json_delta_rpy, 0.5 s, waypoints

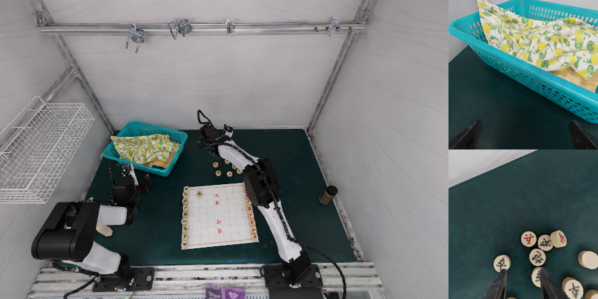R 540 -65 75, 62 -21 -76, -42 -91 -9, 35. L 376 330 79, 88 21 -42, 24 -97 1, 93. Camera -127 -52 872, 64 -1 -77, -2 -100 0

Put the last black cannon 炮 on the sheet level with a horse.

{"right": {"position": {"x": 4.9, "y": -22.3, "z": -49.3}, "rotation": {"roll": -3.7, "pitch": 3.2, "yaw": -5.2}}, "left": {"position": {"x": 0.1, "y": 0.0, "z": 0.2}, "rotation": {"roll": 0.1, "pitch": 0.0, "yaw": 0.0}}}
